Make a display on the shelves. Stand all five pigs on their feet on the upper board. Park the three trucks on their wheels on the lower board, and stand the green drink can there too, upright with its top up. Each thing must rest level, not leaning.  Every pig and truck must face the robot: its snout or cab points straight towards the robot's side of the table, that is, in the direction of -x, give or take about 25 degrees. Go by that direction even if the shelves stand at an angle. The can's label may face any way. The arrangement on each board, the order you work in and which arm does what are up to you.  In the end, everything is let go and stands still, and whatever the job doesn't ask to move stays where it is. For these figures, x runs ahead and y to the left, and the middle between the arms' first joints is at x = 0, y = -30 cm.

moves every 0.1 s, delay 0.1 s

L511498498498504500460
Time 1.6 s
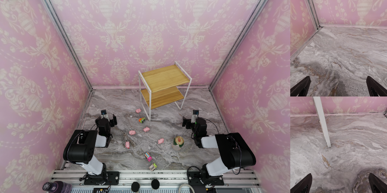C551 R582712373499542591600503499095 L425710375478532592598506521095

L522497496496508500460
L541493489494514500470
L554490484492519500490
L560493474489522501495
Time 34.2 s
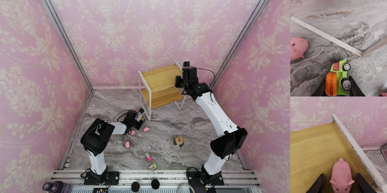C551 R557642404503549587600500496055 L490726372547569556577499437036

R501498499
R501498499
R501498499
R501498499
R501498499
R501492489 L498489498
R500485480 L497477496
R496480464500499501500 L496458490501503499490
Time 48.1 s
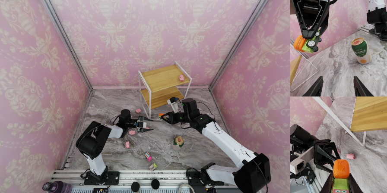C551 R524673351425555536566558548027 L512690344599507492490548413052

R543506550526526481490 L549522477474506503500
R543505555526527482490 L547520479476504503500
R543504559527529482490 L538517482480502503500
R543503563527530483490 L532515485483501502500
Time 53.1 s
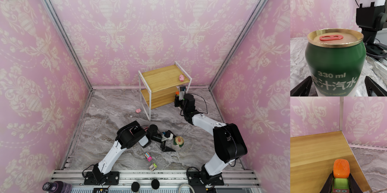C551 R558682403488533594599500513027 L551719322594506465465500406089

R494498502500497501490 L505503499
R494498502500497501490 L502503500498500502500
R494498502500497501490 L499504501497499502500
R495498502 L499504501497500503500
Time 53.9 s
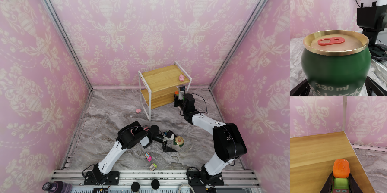C551 R557682403485532593599501515027 L553719322594506465465500406089

L499503501498500502500
L499503500498500502500
L499503500498500502500
L499503500498500502500
L499503500498500502500
L499503500498500502500
L499503500498500502500
L499503500498500502500
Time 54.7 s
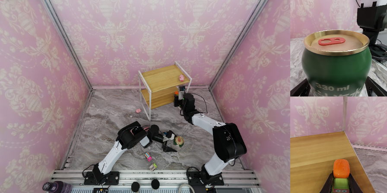C551 R557682403485533593599501516027 L553719322594506466465500406089

L499503500
L499502501
hold
hold
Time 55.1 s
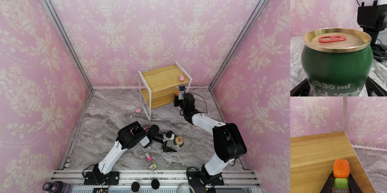C551 R557682403485533593599501516027 L553719322594506465465499406089

hold
hold
R500499500500500500522 L499500501499499500460
R500499500500500500522 L499500501499499500460
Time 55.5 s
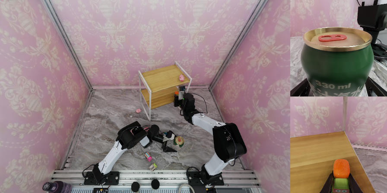C551 R557682403485533593599501516027 L553720322594507465465498406089

R500499500500500500519 L499500501499499500460
L499500500499500500460
L499500500499500500460
L499500500499500500460
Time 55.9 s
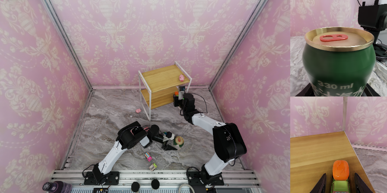C551 R557682403485533593599501516048 L553720322594507466466498406065

hold
hold
hold
hold
R501495490 L499488500
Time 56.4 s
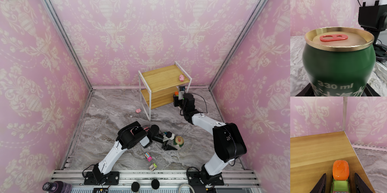C551 R557682403485533593599501516048 L553720322594507466466497406065

R503491481 L499476500
R505487469 L499461501
R507489461 L499447501500499500490
R508496461 L501436503502499498490
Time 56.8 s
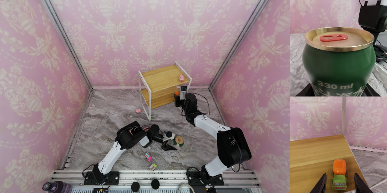C551 R558676398485530594599501516048 L552719322594509466467492406065

R514500462493500497500 L505436509503494497490
R520504463490499496500 L508443514501490499490
R523506464488498495500 L509455516499487501490
R526510462487497495500 L509461518498486502490
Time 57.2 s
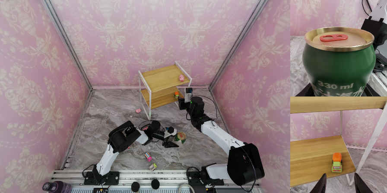C551 R562668388485530594599501515048 L553708324595513471473487405065

R525515460485496494500 L510459518498485501490
R521518460484495494500 L511455517500485500490
R518519457483495495500 L511450517501485499490
R516519455483494496500 L511446518502485498490
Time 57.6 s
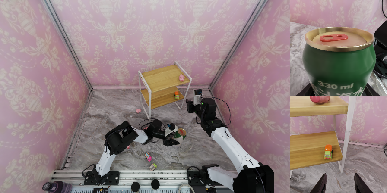C551 R572663377486536592599498516048 L553709329596523485491475404065

R514517456484494497500 L510445519503485497490
R511513455485494499500 L508445519503484497490
R508512454486494499500 L507445519503484497490
R505510457487494500500 L507445517504485496490
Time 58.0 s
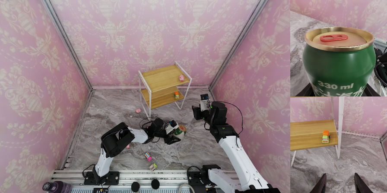C551 R578664364485547587598498518048 L553707333595532499509469405065

R503509457488494501500 L505442519504482497490
R501510459489494501500 L502440520504480497490
R498511470490495501500 L503441517505485495490
R496511476492495501500 L501440519506483495490
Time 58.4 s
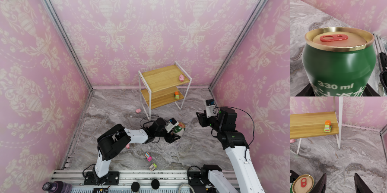C551 R581663352483552583598499521048 L552706337590542513528466410065

R496511482493496501500 L499441521505481496490
R498510487494497501500 L496441521505478497490
R497507491496497501500 L496439521506479496490
R497507496496498501500 L497439520508481495490
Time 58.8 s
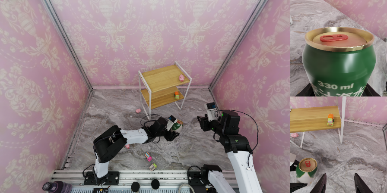C551 R580664346481556581597500523048 L549705341582550527548467418065

R497506498497498501500 L498441518508484494490
R498504499 L499443516509487493490
R498504499 L500443515509489492490
R498504500 L502441514510489492490
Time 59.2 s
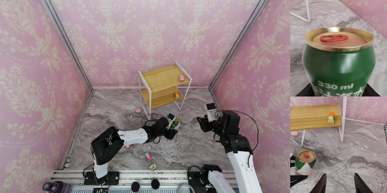C551 R580665346480557580597501523048 L546704344574556538560470426065

R498504500 L503439514510490491490
R498504500 L505437512510492490490
R498504500 L507438510510495489490
R498504500 L508440509511497488490
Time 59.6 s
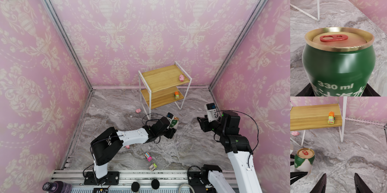C551 R580665346480557580597501524048 L543703346567560544569473433065

R498504500 L510441507511498488490
R498504500 L510441507511499487490
R499503500 L511441506511499487490
L511441506511500487490
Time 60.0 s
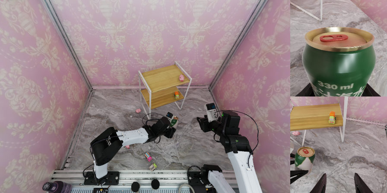C551 R580665346479557579597501524048 L543703346565560546570474434065

L511441506511500487490
L511441506511500487490
L511441506511500487490
L511441506511500487490
L511444506510500487490
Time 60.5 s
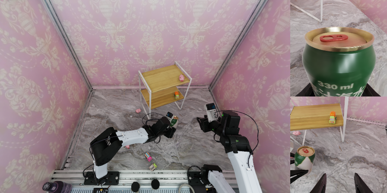C551 R580665345479557579597501525048 L543701347566559547570473434065

L509455505509500490490
L506474504506500493490
L503491502503500498490
L502499501
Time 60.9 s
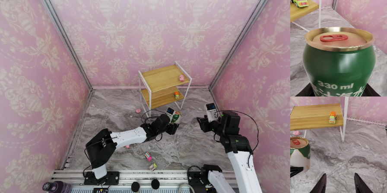C551 R580665345479557579597501525048 L545689348571549551568471432065

hold
hold
hold
hold
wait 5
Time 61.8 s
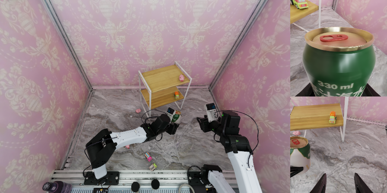C551 R580665345479557579597501525048 L546688348571548551568472432065

hold
L494499506500492502490
L487497512500484504490
L480495516500477506490
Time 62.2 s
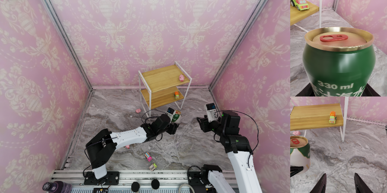C551 R580665345479557579597501525048 L545687349570548553569473433065

L474497519499473508490
L470501520499471509490
L467504520499469510490
L467507519500469511490
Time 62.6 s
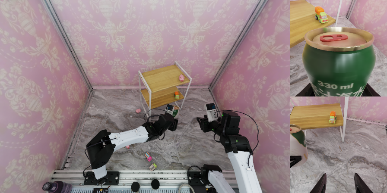C551 R580665345479557579597501525048 L542681354555547569583478449065

L467510518501468512490
L467513517502468513490
L467513516504468513490
L468511516506469513490
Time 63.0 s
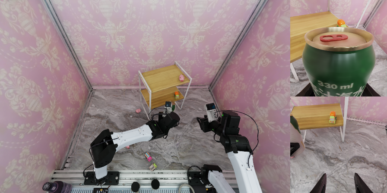C551 R580665345479557579597501525048 L538677360533546583594483471065

L468508515508469514490
L469505513510469514490
L469502510512470514490
L469500507514471515490
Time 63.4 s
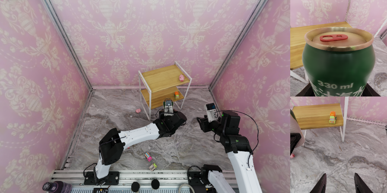C551 R580665345479557579597501525048 L535675365510539592599489494065

L470498505516471516490
L471496504518472516490
L472494503519473517490
L471498505516477516490
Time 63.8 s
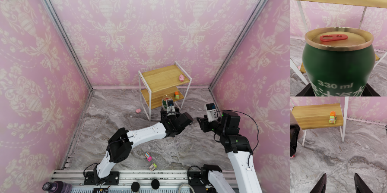C551 R580665345479557579597501525048 L533671368487524596599492515065

L473501507512481515490
L475503508509485514490
L479506506505488513490
L479512507502490514490
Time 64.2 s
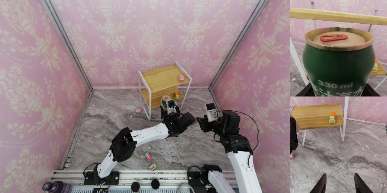C551 R580665345479557579597501525048 L531667370475511596596491526065

L478517508500492514490
L479520509499493514490
L480520507498494514490
L481512506498494512490
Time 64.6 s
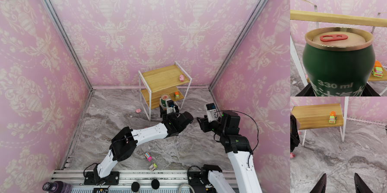C551 R580665345479557579597501525048 L529668372472508596596492528065

L482510504498495511490
L482511503498495511490
L482512502497495511490
L482510501497495510490
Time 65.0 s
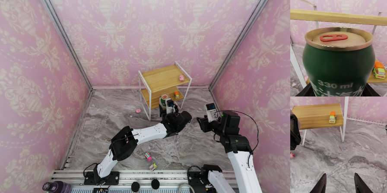C551 R580665345479557579597501525048 L528668373472506596596494528065

L483509501497495509490
L483509500497495509490
L483509500497495509490
L483509500497495509490
L483509500497495509490
L483509500497495509490
L484508500497495509490
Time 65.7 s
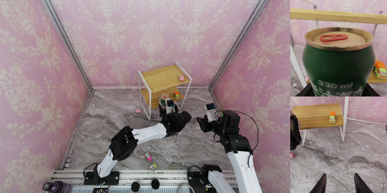C551 R580665345479557579597501525048 L528669373471506596596495529065

L487507499498496508490
L492505498498498506490
L495503497499499504490
L496501498499499503490
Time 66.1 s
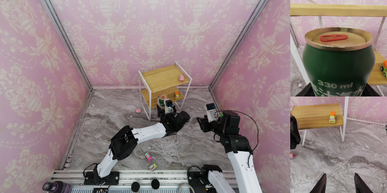C551 R580665345479557579597501525048 L525670374468506595595499532065

L496501498499499503490
L497500498499499503490
L497500498499499503490
L497500498499499503490
L497500498499499503490
L497499498499499503490
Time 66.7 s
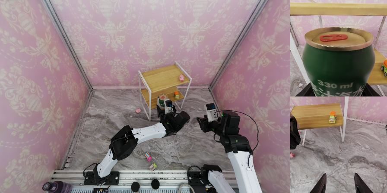C551 R580665345479557579597501525048 L525671374468506594595500532065

L497499498499499503490
L497499498
L497499498
L498499498
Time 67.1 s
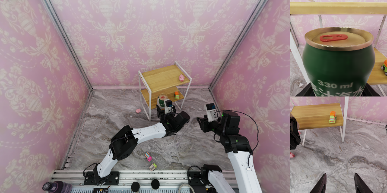C551 R580665345479557579597501525048 L525671374468506594595500532065

L498498498
L496501508499498503490
L495504517499497504490
L492506525499497504490
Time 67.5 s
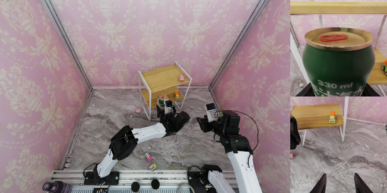C551 R580665345479557579597501525048 L524671374467506594594501533065

L493509530499498504490
L495515530498500504490
L500519527498502504490
L504521521497504504490
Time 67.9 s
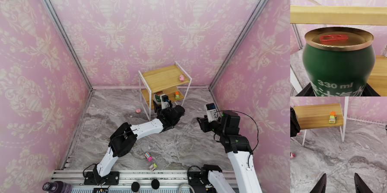C551 R580665345479557579597501525048 L518669383461504592592499539065

L506523517496505504490
L507525515496505504490
L507526514496505505490
L507527514495505505490
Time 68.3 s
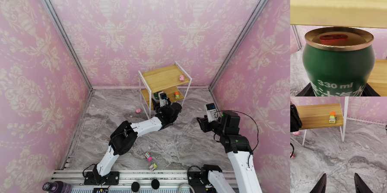C551 R580665345479557579597501525048 L517669387461504592592497540065

L507526513495505505490
L508524510495506504490
L508524508496506504490
L509526507496506504490
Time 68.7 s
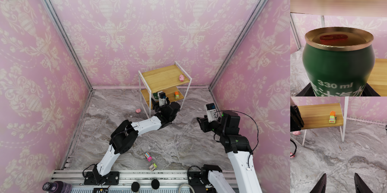C551 R580665345479557579597501525048 L516671390461504592592498539065

L509527507496505504490
L509525506496505504490
L509523506496505504490
L509521505496505504490
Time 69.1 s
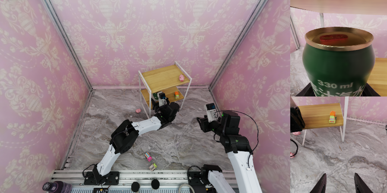C551 R580665345479557579597501525048 L516673390461504592592497539065

L508521505496505504490
L508521505495505504490
L508522505495505505490
L508521504495505505490
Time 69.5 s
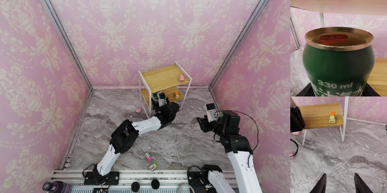C551 R580665345479557579597501525048 L516673390461504592592497539065

L508521504495505505490
L509521504495505505490
L508521504495505505490
L508521504495505505490
L508521504495505505490
L508521504495505505490
L509521504495505505490
L507520504496504505490
L505516503497503504490
L503510502498502503490
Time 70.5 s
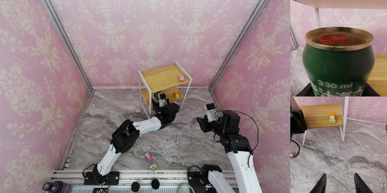C551 R580665345479557579597501525048 L517676391464505593593500536065

L503505501
L503504501
L502504501
L502504501
L502504501
L502504501
L502504501
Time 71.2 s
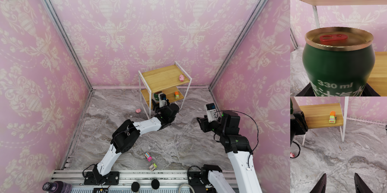C551 R580665345479557579597501525048 L517677391464506593593502536065

L502504501
L502503501499500500522
L501503501499500500522
L501501501499500500520
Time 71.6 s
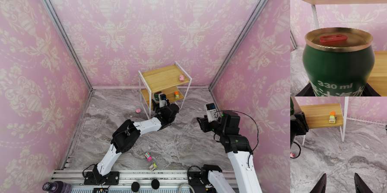C551 R580665345479557579597501525048 L518678391465506593594502535076

L501502500
L501502500
L501502500
L501502500
L501502500
L501502500
L500503500
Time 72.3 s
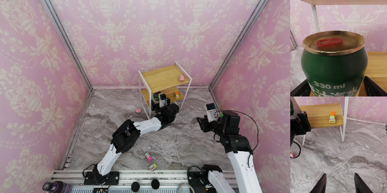C551 R580665345479557579597501525048 L518678391465505593594501535086

L505502489
L510502478
L515501466
L521499455498500501500
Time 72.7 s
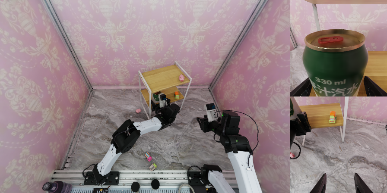C551 R580665345479557579597501525048 L519678390464506593593501536086

L519500452495503498500
L512502455492505496500
L497518461483507492500
L488528466475510488500
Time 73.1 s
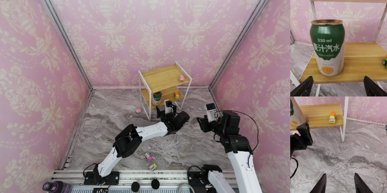C551 R580665345479557579597501525048 L527680377470512595595499531086

L482535466468510483500
L479541462463509481500
L477546456460506481500
L476550450458504482500
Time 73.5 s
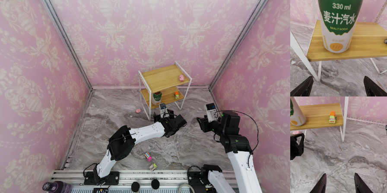C551 R580665345479557579597501525048 L524687369482536591597491523086

L472549445457500483500
L470545441457497483500
L470538435457494484500
L469533430457492485500
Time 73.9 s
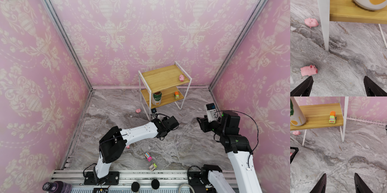C551 R580665345479557579597501525048 L517701354495574567594481528086

L469527426457489487500
L467524423456487488500
L467518421456486491500
L466513420457485492500
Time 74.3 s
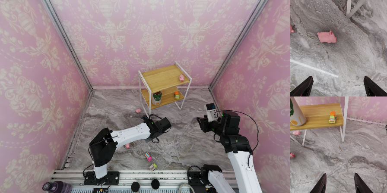C551 R580665345479557579597501525048 L510708336504594535587480544086

L470507427461485495500
L473503434465486497500
L478501448472489499500
L479500457478491501500
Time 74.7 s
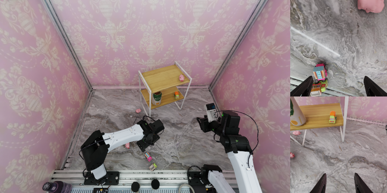C551 R580665345479557579597501525048 L504710319511599503579490560086

L482500469484494502500
L484499477489496503500
L485500483492498504500
L485501485493499505500
